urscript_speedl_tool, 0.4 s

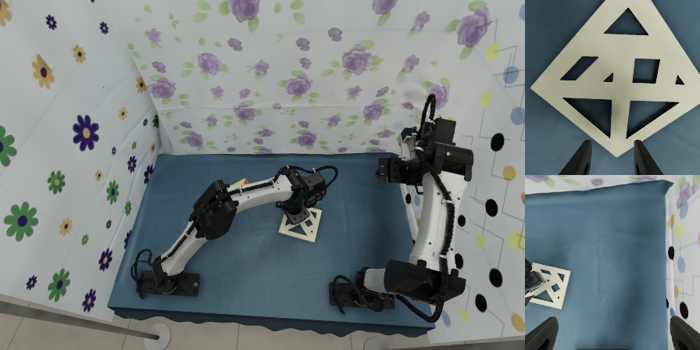R 374 652 432, 3 89 45, 100 1 -8, 94. L 108 910 421, 8 100 3, 48 -1 -88, 35. Camera 967, 0 83 55, 100 0 0

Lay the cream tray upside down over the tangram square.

speedl(in_tool([0.000, 0.000, 0.000, 0.00, 0.00, 0.00]), a=5) # right
rq_move(0) # right
speedl(in_tool([0.003, 0.003, 0.025, 0.00, 0.00, 0.00]), a=5) # left
rq_move(160) # left
